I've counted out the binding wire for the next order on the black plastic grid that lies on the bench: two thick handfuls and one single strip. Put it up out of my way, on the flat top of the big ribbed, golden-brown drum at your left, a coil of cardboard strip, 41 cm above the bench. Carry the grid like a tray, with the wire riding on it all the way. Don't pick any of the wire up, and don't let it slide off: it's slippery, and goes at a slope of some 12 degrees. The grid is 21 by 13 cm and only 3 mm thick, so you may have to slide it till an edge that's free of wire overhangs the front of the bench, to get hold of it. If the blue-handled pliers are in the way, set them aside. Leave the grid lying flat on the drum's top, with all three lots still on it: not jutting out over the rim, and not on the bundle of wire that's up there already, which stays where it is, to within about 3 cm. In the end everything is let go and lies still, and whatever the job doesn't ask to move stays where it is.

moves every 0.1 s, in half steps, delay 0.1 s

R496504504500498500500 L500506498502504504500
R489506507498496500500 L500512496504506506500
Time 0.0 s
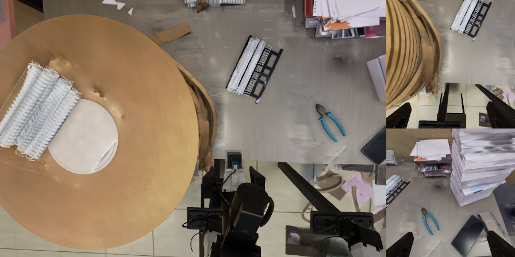C598 R620654213500554584600498501094 L507658212497590543600502503095

R479516516496490498500 L501528492509514515500
R470524524496486498500 L503532490514522521500
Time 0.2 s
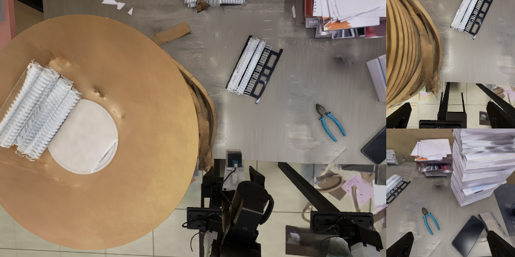C598 R619654213499555584600498502094 L507661211496591541600504501095

R457534535494482496500 L505536492522530528495
R448540544494478494500 L504536498528532532495
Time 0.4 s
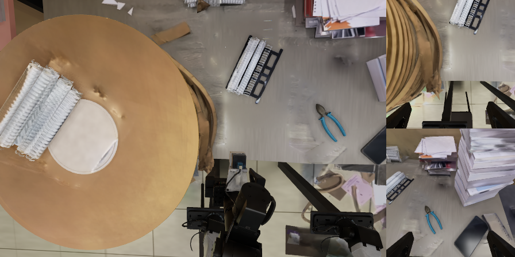C598 R616656215496557582600498507094 L508665208494590542600508495094

R444538552497476492495 L506534504529532534491
R446538556497476492495 L507530509531532535494
